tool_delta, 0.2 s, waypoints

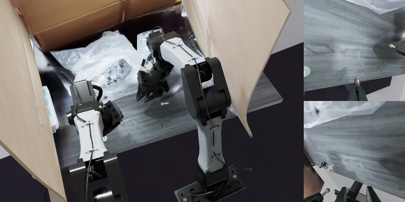R -35 967 572, -46 84 -29, 87 50 7, 27. L -114 946 481, 34 85 40, 75 -50 44, 5. Camera 1048, 0 86 50, 100 0 0

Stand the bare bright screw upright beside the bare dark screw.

R504507484489507470499 L508498500510501500495
